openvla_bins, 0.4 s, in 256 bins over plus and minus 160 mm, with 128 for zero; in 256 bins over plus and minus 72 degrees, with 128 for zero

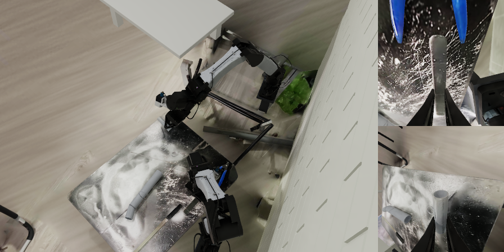R -90 -3 1660, -54 57 63, 46 -43 78, 20. L 41 283 1549, -2 50 87, 73 60 -33, 20. Camera 1506, 0 -50 -87

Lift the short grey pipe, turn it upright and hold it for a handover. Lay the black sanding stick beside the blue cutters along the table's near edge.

125 143 114 146 80 124 0 128 126 126 128 128 128 105
